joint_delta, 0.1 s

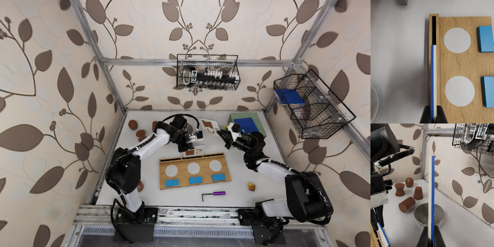R joints 12 81 34 46 -42 -6, 354 -113 247, 59 81 0, 80 -59 9, 5. L joints -31 100 80 -46 27 47, 315 30 153, 8 -57 -82, -99 -13 -1, 5. Camera -124 55 898, 63 1 -77, 1 -100 -1

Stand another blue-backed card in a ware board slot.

R500500500500500500495 L501505501496493500495
